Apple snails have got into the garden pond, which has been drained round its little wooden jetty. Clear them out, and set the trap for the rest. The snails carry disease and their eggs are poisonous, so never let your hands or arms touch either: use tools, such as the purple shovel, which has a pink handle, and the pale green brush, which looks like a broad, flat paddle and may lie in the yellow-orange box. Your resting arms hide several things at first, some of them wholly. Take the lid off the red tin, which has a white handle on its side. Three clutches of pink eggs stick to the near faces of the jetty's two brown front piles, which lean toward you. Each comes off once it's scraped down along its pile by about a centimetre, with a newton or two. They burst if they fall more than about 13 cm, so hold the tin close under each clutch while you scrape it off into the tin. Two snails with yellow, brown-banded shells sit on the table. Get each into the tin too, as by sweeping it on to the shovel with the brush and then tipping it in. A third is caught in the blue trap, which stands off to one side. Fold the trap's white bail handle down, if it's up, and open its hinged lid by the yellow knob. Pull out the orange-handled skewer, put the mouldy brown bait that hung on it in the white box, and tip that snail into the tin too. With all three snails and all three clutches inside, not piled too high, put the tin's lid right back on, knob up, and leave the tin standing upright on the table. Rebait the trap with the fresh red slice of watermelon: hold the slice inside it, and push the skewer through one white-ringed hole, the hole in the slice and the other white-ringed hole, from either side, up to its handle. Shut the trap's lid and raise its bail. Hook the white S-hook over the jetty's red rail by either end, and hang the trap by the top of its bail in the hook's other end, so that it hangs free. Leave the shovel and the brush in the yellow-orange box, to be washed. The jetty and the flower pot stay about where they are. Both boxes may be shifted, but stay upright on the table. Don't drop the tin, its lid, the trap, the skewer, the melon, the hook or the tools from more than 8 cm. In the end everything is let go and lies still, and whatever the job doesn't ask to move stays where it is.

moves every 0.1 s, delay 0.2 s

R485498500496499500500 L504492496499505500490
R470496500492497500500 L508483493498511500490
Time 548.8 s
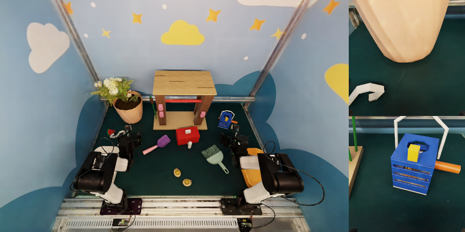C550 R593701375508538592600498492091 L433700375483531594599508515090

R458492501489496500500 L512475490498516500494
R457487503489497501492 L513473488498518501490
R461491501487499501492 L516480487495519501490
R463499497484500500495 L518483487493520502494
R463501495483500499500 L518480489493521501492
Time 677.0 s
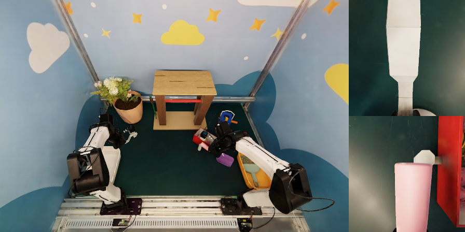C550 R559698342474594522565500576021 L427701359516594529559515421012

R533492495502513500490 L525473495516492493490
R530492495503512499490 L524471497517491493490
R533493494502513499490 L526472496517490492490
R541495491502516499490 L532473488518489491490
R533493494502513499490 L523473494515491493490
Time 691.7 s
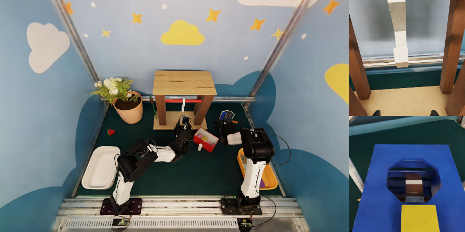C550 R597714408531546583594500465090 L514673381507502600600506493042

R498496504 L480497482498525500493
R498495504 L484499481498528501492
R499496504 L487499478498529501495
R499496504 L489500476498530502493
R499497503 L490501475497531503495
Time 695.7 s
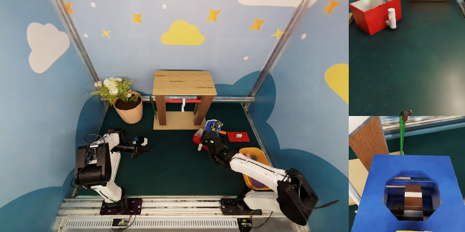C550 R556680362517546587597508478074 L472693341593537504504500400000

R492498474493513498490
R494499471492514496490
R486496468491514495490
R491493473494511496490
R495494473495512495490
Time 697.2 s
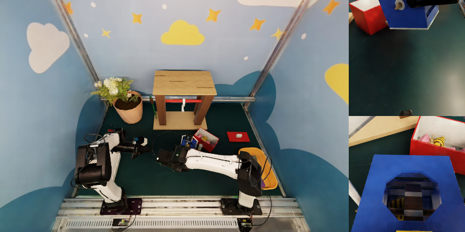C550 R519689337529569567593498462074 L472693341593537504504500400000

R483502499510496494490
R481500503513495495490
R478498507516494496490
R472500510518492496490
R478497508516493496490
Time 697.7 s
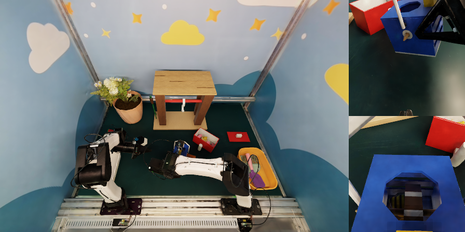C550 R509697334526566571595498467074 L472693342593537504504500400000

R476497508516493495490
R474496509517492495490
R470498509518492495490
R477496507516493495490
R485496507515495495490
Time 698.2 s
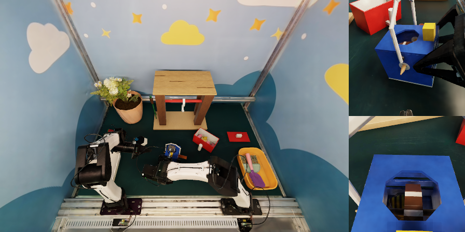C550 R497706335518559579597502477074 L472693342593537504504500400000

R491494507513496496490
R495494507513498496490
R499496505511498495490
R503497503510499493490
R506499502508500494490
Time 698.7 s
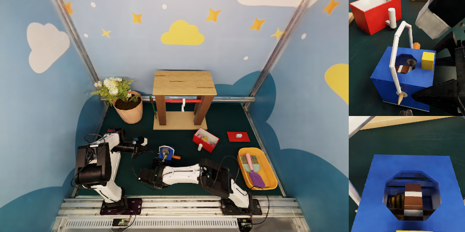C550 R490711336513553584598505482074 L472693342593537504504500400000

R508501501507500493490
R508503500506500494490
R509506499505500494490
R509508498504500493490
R510507498503500493490
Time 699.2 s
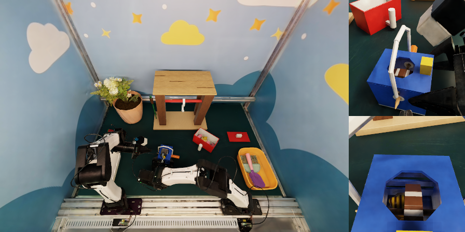C550 R489712337512549586598506483074 L472693342593537504504500400000

R510506497502500493490
R510506497501500494490
R510506497500500494490
R510506497500500494490
R510506497500500494490
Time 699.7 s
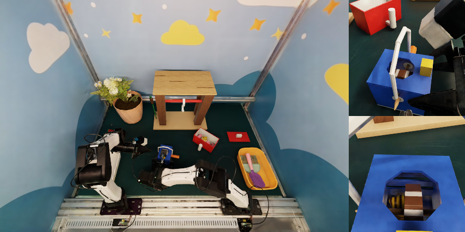C550 R489712337512547588598506483074 L472693342593537504504500400000

R510505497500500494490
R509505498499501494490
R508504498499501495490
R506503498499500496490
R503503498
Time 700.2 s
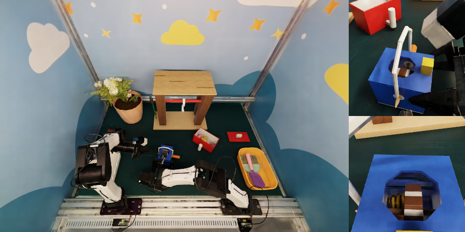C550 R490713337514545588599503483074 L472693342593537504504500400000

R502503499
R502502499
R502502499
R501502499
R501502499
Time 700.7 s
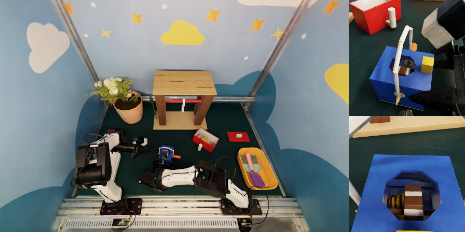C550 R491713337514545588599502483074 L472693342593537504504500400000

R501502499
R500502499
R500502499
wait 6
L515500497
L530500495
L542499491
L546496493501500499500
L537492509502498499500
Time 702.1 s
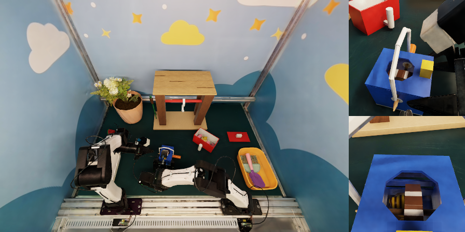C550 R491713337514545588599501483074 L479694339593538501501499400000

L531490521501496499500
L522489531502496499500
L518489535502496499500
L514496538502497499500
L512504535
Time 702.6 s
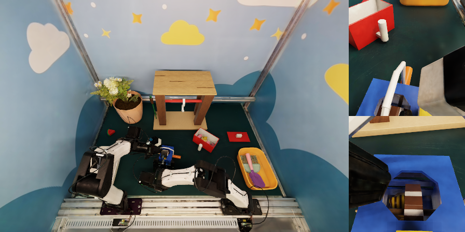C550 R491713337514545588599501483074 L490692344593537501502499400000

L509513531
L508518528
L508521524503500499500
L507523521504500499500
L506523516505500499500
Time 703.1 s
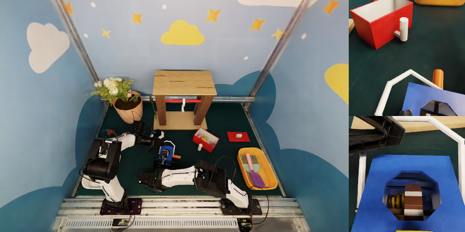C550 R491713337514545588599501483074 L493699355593537502504496400000

L505523512505500499500
L503522507503499502500
L501522504501498504500
L493521504500497506500
L486520504499497507500
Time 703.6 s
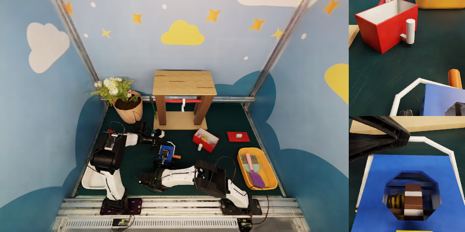C550 R491713337514545588599501483074 L494701359595530501501501400000

L475512503499498505500
L469500506501499503500
L469495506
L481497500
L487500494499503500500
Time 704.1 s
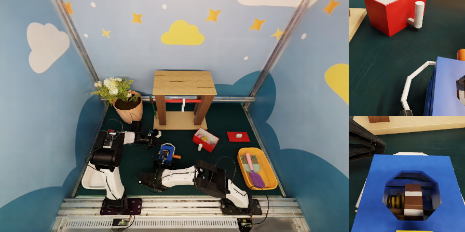C550 R491713337514545588599501483074 L485704363593537506506502400000

L489500493498504499500
L488498496498503498500
L488496498
L491496495499502498500
L494495495499502497500
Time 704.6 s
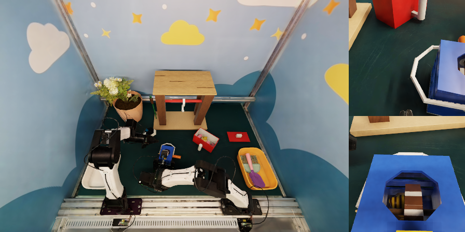C550 R491713337514545588599501483074 L479704364592539505505502400000

L494495496499502497500
L494496498499501497500
L495496498499501497500
L498496497499501497500
L500496497499501497500
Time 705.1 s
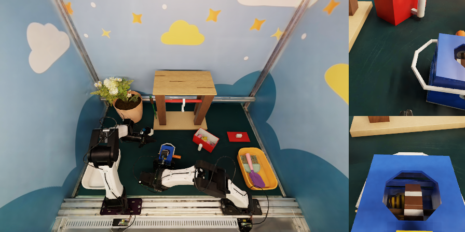C550 R491713337514545588599501483074 L475703363592539504504502400000

L501497497499501497500
L501497498499500497500
L501497498499500497500
L502497498499500497500
L502497498499500497500
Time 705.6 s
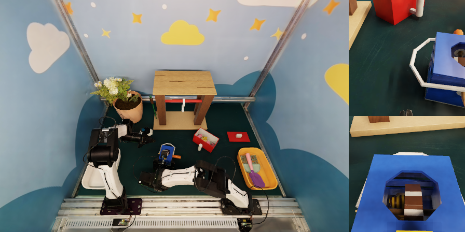C550 R491713337514545588599501483074 L475703363592539504503502400000

L502498498
L501499499
hold
hold
hold
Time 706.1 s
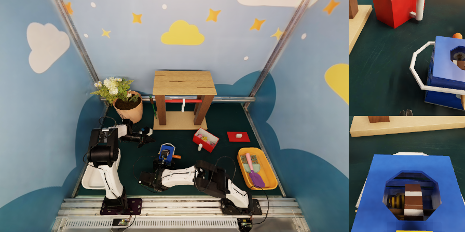C550 R491713337514545588599501483074 L475702363593537504503501400000

hold
hold
R500500500500501501514 L501492496500497500521
R500500500500501501506 L503482493500493499521
R499497495499500501515 L504472491501490499537
R496482494503500502508 L505460495505489499523
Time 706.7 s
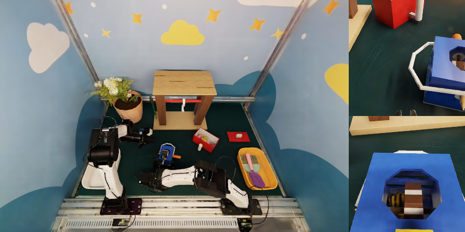C550 R492716336515548586599499483083 L475703361593537504505497400020

R492467486505500503506 L507453497507486498517
R489459480506500504500 L508452495506483498506
R488457484507500505500 L508461497504485498500
R502460486507493505494 L509464499505481499500
R518464488506487504494 L508469499505476499500
